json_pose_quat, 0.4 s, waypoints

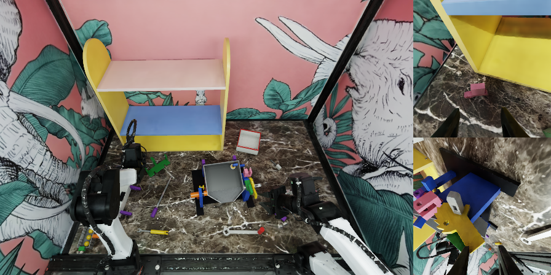R 205 -170 132, 44 58 -69, -78 -13 -61, 31. L 444 393 72, 72 43 -54, 38 -90 -22, 46. Camera -112 36 878, 64 0 -77, -1 -100 0
{"right": {"position": [0.205, -0.170, 0.132], "rotation": [0.396, -0.752, 0.527, -0.013], "gripper": 0.031}, "left": {"position": [0.444, 0.393, 0.072], "rotation": [0.188, -0.870, -0.122, -0.440], "gripper": 0.046}}

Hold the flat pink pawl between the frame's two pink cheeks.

{"right": {"position": [0.229, -0.204, 0.132], "rotation": [0.339, -0.768, 0.538, -0.081], "gripper": 0.041}, "left": {"position": [0.448, 0.399, 0.083], "rotation": [0.200, -0.851, -0.148, -0.462]}}
